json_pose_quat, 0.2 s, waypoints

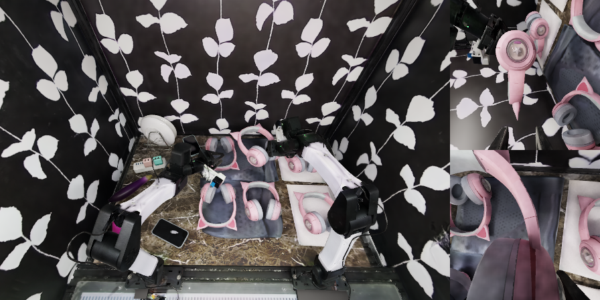R 464 -172 209, 54 18 -82, 15 -98 -12, 57. L 387 70 246, 52 -81 -27, -10 26 -96, 30. Camera -109 58 897, 64 -1 -77, 0 -100 2
{"right": {"position": [0.464, -0.172, 0.209], "rotation": [0.080, -0.952, -0.053, -0.290], "gripper": 0.057}, "left": {"position": [0.387, 0.070, 0.246], "rotation": [0.186, -0.205, 0.770, -0.575], "gripper": 0.030}}

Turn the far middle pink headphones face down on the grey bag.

{"right": {"position": [0.484, -0.182, 0.169], "rotation": [0.029, -0.970, 0.030, -0.240], "gripper": 0.017}, "left": {"position": [0.356, 0.100, 0.196], "rotation": [0.148, -0.313, 0.807, -0.478]}}
